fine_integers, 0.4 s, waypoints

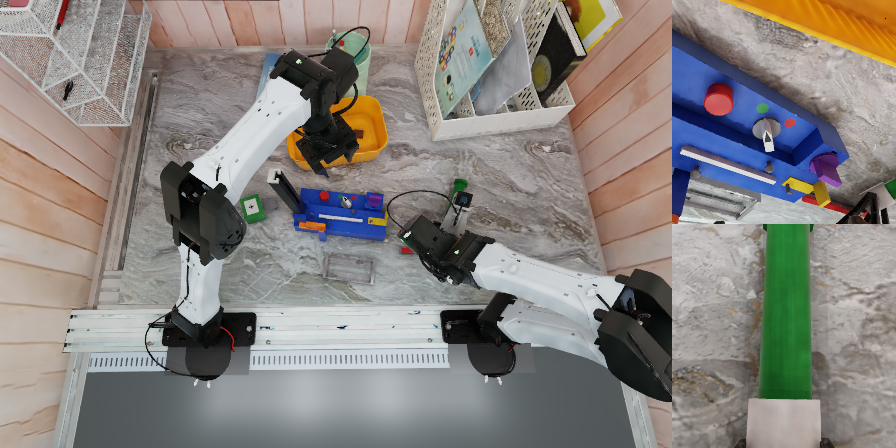R 210 -229 29, 58 -29 -76, -36 -93 8, 31. L 321 22 147, -12 -24 -96, 51 -85 15, 52. Camera -18 20 808, 30 1 -95, -1 -100 -1
20993,-22873,2907,27358,-4638,9690,3054,32075,2172,14690,28299,7625,-2590,5209

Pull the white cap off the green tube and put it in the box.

20552,-11162,11761,28282,4763,10118,2032,32496,2720,15090,28413,8376,-1796,5228
